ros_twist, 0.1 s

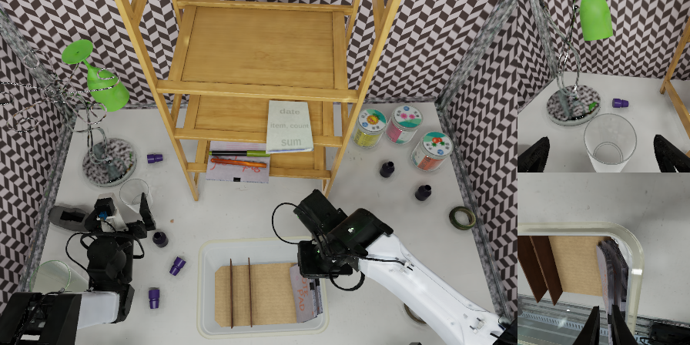R 206 -113 141, 0 19 -98, 2 -98 -19, 13. L 375 316 125, 98 14 -14, 14 -99 2, 95. Camera 15 -3 941, 47 0 -88, -2 -100 -1

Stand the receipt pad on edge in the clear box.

right_twist: {linear: {x: 0.055, y: -0.014, z: 0.083}, angular: {x: 0.47, y: -0.21, z: -0.27}}
right_gripper: {position: 0.013}
left_twist: {linear: {x: 0.000, y: 0.000, z: 0.000}, angular: {x: 0.00, y: 0.00, z: 0.00}}
left_gripper: {position: 0.095}
